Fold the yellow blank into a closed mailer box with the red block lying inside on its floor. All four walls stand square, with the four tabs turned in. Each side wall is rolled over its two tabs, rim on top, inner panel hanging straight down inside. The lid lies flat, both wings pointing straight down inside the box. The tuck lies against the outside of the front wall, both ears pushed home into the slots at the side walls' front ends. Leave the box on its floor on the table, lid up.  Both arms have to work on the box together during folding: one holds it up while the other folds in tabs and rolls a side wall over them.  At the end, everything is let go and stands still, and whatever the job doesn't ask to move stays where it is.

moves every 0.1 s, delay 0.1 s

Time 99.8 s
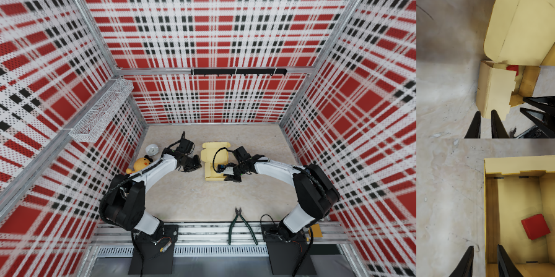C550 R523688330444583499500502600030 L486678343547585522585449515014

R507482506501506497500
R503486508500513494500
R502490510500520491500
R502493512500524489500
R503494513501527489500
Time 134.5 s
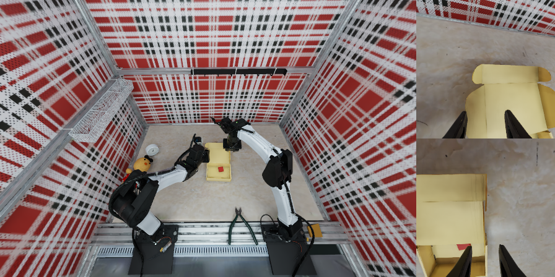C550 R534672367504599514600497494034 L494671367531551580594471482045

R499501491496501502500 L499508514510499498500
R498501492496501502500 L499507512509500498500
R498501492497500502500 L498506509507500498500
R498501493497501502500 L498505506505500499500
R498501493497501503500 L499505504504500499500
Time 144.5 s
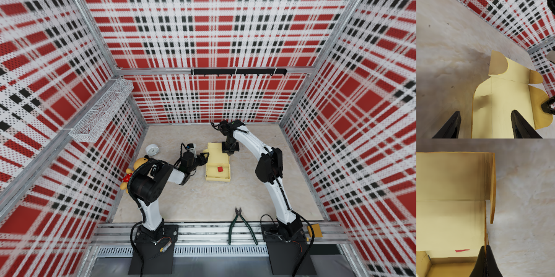C550 R532681365503600497600497494002 L493684369554537576572433481060

R502503499 L506493499502502497500
R502503499 L506493499502502497500
R502503499 L505493499502502497500
R502503499 L505493499502502497500
R502503499 L505493499502502497500
R502503499 L505493499502502497500
R502503499 L505493499502502498500
R502503499 L505493499502502498500
R502502499 L505495499
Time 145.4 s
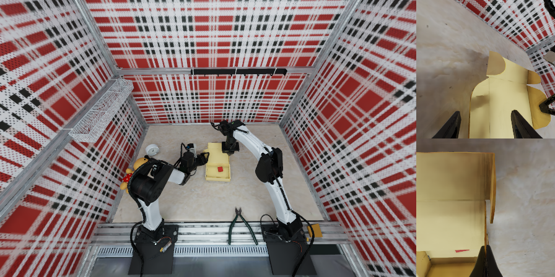C550 R532681365503600497600497494002 L494684369555536576571432481060

R502503499 L504496499
R502503499 L504496498
R502503499 L504496499
R502502499 L504497498
R502502499 L504497498
R502502499 L504497498
R502502499 L504497498
R502502499 L503497499
R501502499 L503498499
R501502499 L502498499
R501502499 L502498499
R501502499 L502498499
R501502499 L502498499
R501502499 L502498499
R501502499 L502498499
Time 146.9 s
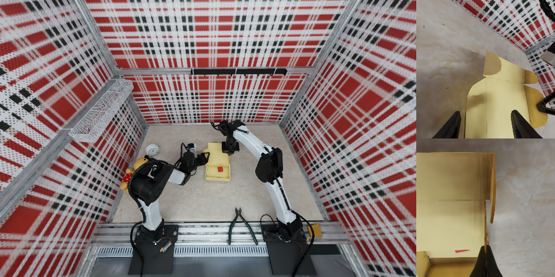C550 R532681365503600497600497494002 L494683369556535575570432479060

R501502499 L501498499
R501502499
R501502499
R501502499
R501502499 L501499500500499505479
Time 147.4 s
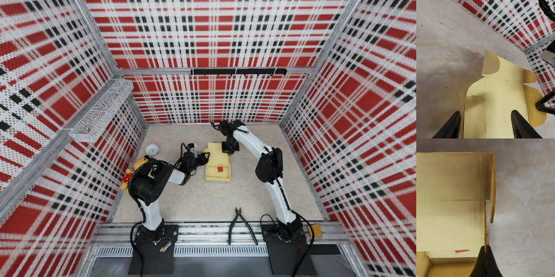C550 R532681365503600497600497494002 L495683368556535575570432479060

R501502499 L502499501500497510479
R501502499 L501499502500496515467
R501502499 L499496503501494518478
R501502499 L496494503502493521487
R501502499 L495495503502492524500
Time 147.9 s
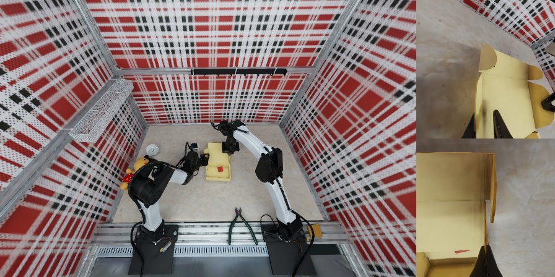C550 R532681365503600497600497494002 L498684368552541575577440480018

R501502499 L494496502502491526500
R501502499 L493496502502491527500
R500502499 L493496501503492528495
R500502499 L493496500502492528495
R500502499 L493495500502492528495
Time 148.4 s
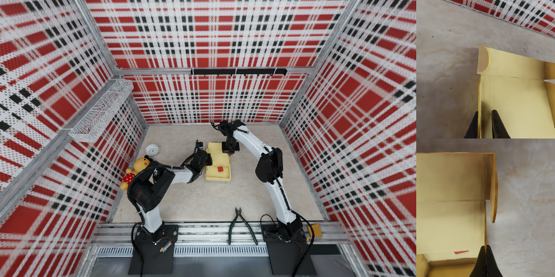C550 R533681365503600497600496494002 L499683368533551580592464485014

R500502499 L494495500502493528500
R499502499 L494497500502493528500
R497502498 L494500500501493529500
R496502498 L491505499500493523500
R495502498 L489508498499495516500
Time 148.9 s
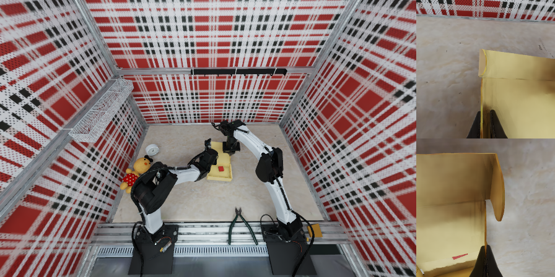C550 R534681365505600497600495494002 L501680369513554583599491490011

R495501498 L488509497498497511500
R495502498 L488508499498497509500
R495501498 L489507499498497508500
R495501498 L490507499498497507489
R495501498 L490507499498497507489
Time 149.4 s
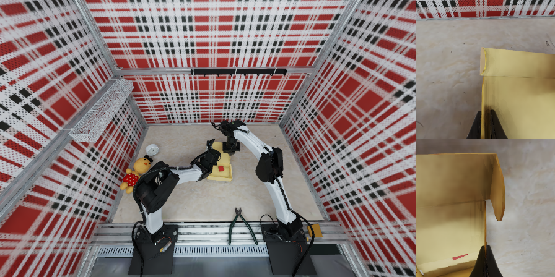C550 R534681365505600497600495494002 L501680369508554584600498491007

R494501498 L491507499498498506500
R494501498 L492507499498498506500
R494501498 L492507499498498506500
R495501498 L492507499498498506499
R495501498 L492507499498498506499
R495501498 L492507499498498506499
R494501498 L492506499498498506499
R494501498 L493506499498499505499
R495501498 L493505498498499505499
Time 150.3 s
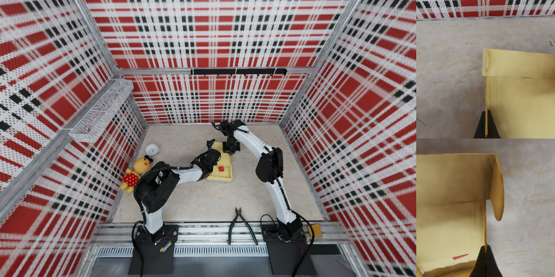C550 R534681365505600497600495493002 L500680369507554584600499493002

R495501498 L493505498498499505499
R495501498 L493505498498499504499
R495501498 L493505498498499504499
R495501498 L493505498498499504499
R495501498 L493505498498499504499
R495501498 L493505498499499504499
R495501498 L493505498499499504499
R495501498 L493505498499499504499
R494501498 L493505499498499504499
R494501498 L493505498498499504499
R495501498 L493505498499499504499
R495501498 L493504498499500504499
R495501498 L493505498499499504499
R495501498 L493504498499499504499
R495501498 L493504498499499504499
R495501498 L493504498499499504499
R495501498 L493504499499499504499
R495501498 L493504498499500504499
R495501498 L494504498499500504499
R495501498 L494504498499500504499
R495501498 L494504498499500504499
R495501498 L494506498499499504499
R495501498 L494509498499499504499
R495501498 L495511498499499504499
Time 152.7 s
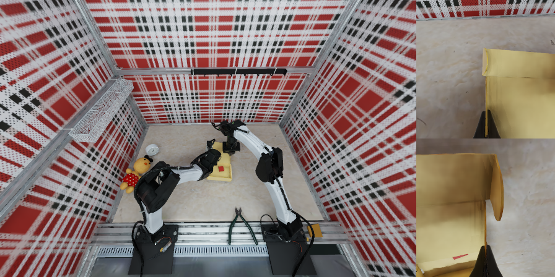C550 R534681365505600497600495494002 L500681369506554584600500493002

R495501498 L495512499499498503499
R496501498 L496512498499498502499
R496501498 L497512498
R497501498 L497510498
R497501498 L498508498
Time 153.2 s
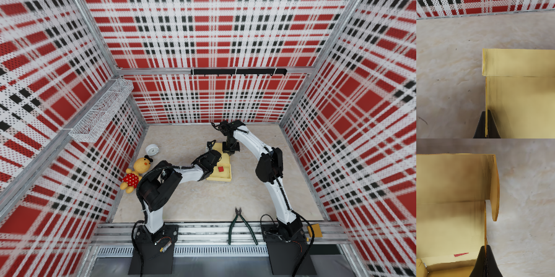C550 R533681365504600497600496494002 L499683369503555584600503494002

R497501498 L498506498
R498501498 L499506498
R498501498 L499506498499499499517
R498501498 L499506498499499499517
R498501498 L499505498499499499513
R498501498 L501504498
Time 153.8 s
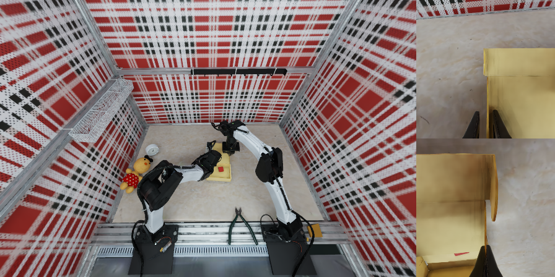C550 R533682365504600497600496494002 L499684369501555583600505495017

R498500498 L501504498
R498500498 L502504498
R498500498 L502502496500500497519
R498500498 L502500494500500497519
R498500498 L502495487500500497510
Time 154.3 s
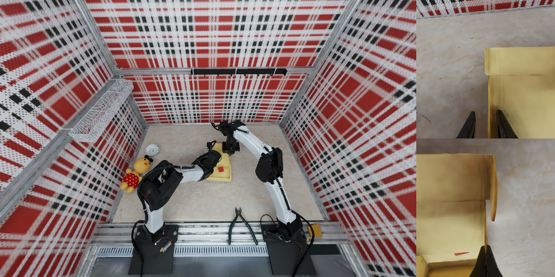C550 R533682365504600497600496494002 L498685368500556583600506496035

R498500498 L503489482500500496500
R498500498 L504483477501500495500
R498500498 L503478476501500494500
R498500498 L503473478502499493500
R498500498 L502473479502498493500
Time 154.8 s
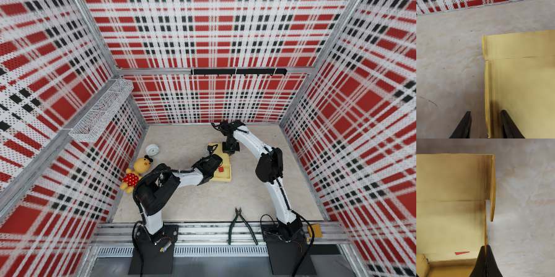C550 R533682365504600497600496494002 L498684361500557582599509493035

R498500498 L501479486502497493500
R498500498 L500487491502497494500
L500492496501498494500
L500492497501498494500
L502491498502498493500
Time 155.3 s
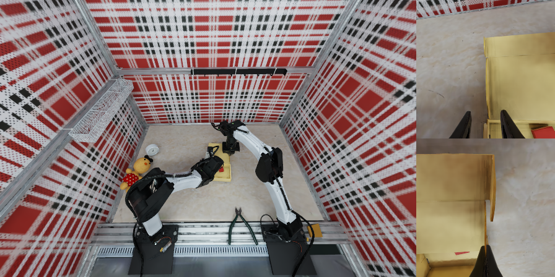C550 R533682365504600497600496494002 L498680357499557582599510494035

L503490499502499493500
L503490499502499492500
L503490499502499492500
L504490499502499492500
L504489499502499492500
L504488500503499492500
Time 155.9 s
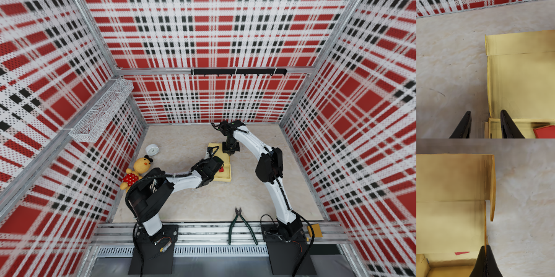C550 R533682365504600497600496494002 L497681357499557582599510494035

L504488500503499492500
L504488500502499492500
L504488500502499492500
L504488500503499492500
L505488500503499492500
L505488500503499492500
L505488500503499492500
L504488500503499492500
L504488500503499492500
L505488500503499492500
L505489501503499493500
L505489501502499493500
L505489501502500493500
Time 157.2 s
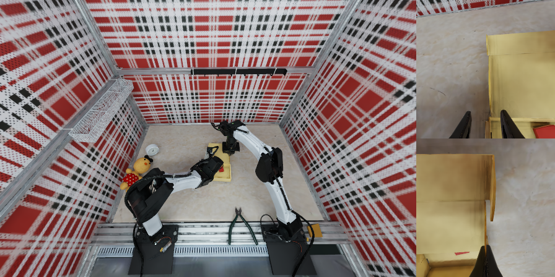C550 R533682365504600497600496494002 L497680357499557582599509495035

L505489501502500493500
L491488498496502493492
L476487495490504492492
L470487493487505492495
L466488492482507492491
L469493488477510492491
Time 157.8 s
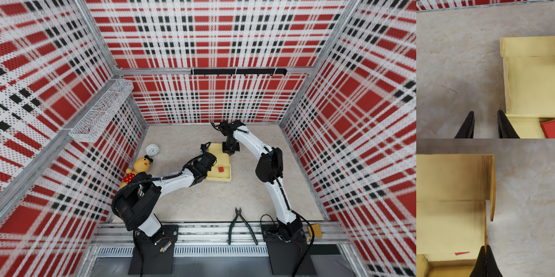C550 R533682365504600497600496494002 L489676357502563578600504494026

R500496498504500500499 L474495487473512491487
R500492497510500500499 L481489489472512488492
R500489496515500499499 L494482492473512485491
R498487497518500498499 L501479491473511483494
R493486501521501500499 L509480491472510482491
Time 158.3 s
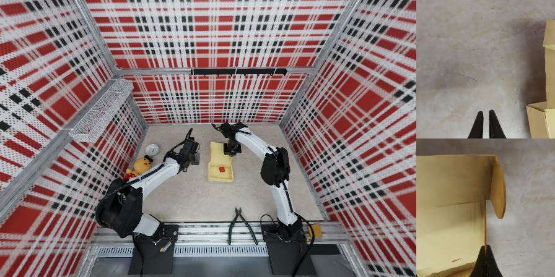C550 R536681362507600504600493495002 L476671357513581557599492489007

R489483503524501503499 L513484492471509481495
R486480505526501505499 L519486493470508480500
R486479507527501505499 L524483494471507478500
R486479508527501505499 L531477497473505476500
R487479509527502505499 L536474498474503475500
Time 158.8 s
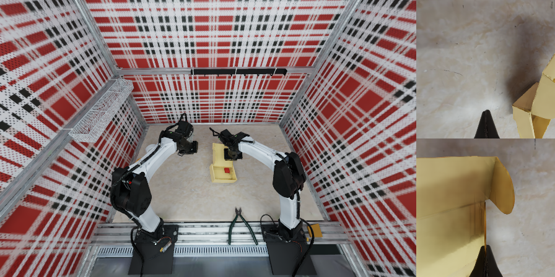C550 R536680358511596525599489495002 L480662361533589531595470488000

R487480512522502506499 L529481494479501481500
R488480511522502506499 L518490489485500486500
R489480509523502506499 L509497486489499491500
R489480507526502506499 L506497490492499493500
R489480506527502506499 L505497494494499494500
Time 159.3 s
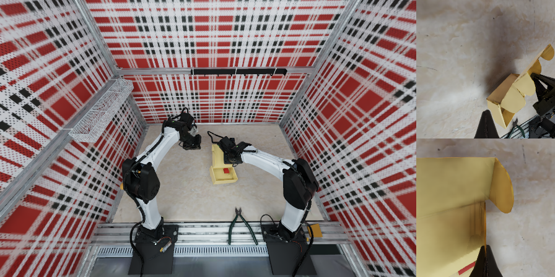C550 R536679356512589545599489494002 L487657362545588516589456491000

R490481505526501506499 L505496496495499494500
R490481504526501506499 L505496498496499494500
R491482503525501506499 L505495499497499494500
R491483502525501506499 L505495500497499494500
R491484501524501506499 L505495500497499494500
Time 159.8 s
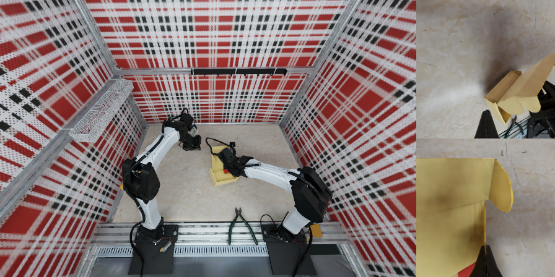C550 R535677354512573568599490493002 L487657361546588514589455492000

R492484500524501505499 L505495500497498494500
R492485499523500505499 L505495500498498494500
R493486498522499505499 L505495500498498494500
R494488498520499505499 L505495500498499494500
R493488498519499504499 L505495500498499494500
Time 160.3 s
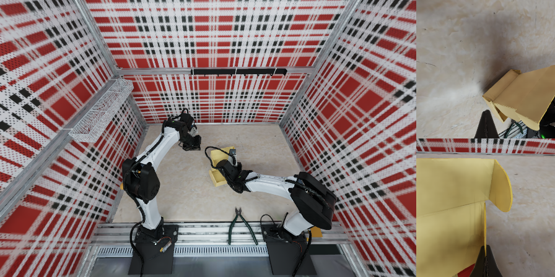C550 R534676351513551585599492490002 L487657360546588514589455492000

R493489498517498504499 L505495500498499494500
R493490498516498503499 L505495500498499494500
R494490498515498503499 L505495500498499494500
R494491498514499502499 L505495500498499494500
R494491498514499502499 L505495500498499494500
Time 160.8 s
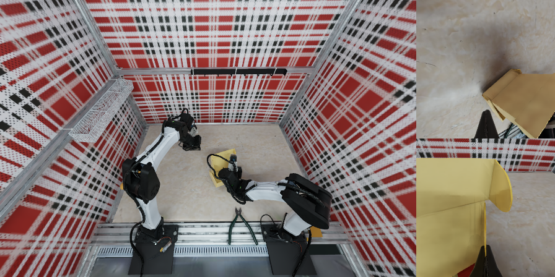C550 R534676349512534593599495489002 L487657360546588514589455492000

R494492498513499502499 L505495500498499494500
R495492498512498502499 L504496501498499495500
R495492499511498502499 L503497501499499496500
R495493499510498502499 L502498502
R494493499510498502499 L502498502
